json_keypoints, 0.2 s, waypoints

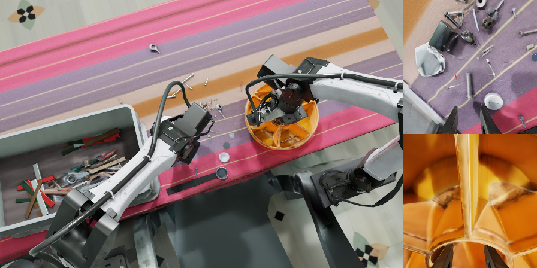R 244 -254 42, -3 -1 -100, 100 5 -3, 35. L 260 58 44, 22 -1 -98, -72 -68 -15, 25. Camera 56 60 908, 24 -9 -97, -34 -94 0
{"right": {"points": [247.8, -252.7, 161.7, 217.1, -255.4, 42.6, 271.8, -252.9, 41.0]}, "left": {"points": [234.5, 58.9, 160.7, 244.2, 42.8, 40.1, 276.7, 73.5, 47.1]}}

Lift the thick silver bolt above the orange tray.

{"right": {"points": [248.0, -251.7, 167.9, 220.0, -254.6, 48.2, 274.2, -252.3, 47.7]}, "left": {"points": [235.1, 59.4, 161.2, 245.3, 43.4, 40.7, 276.8, 73.4, 47.4]}}
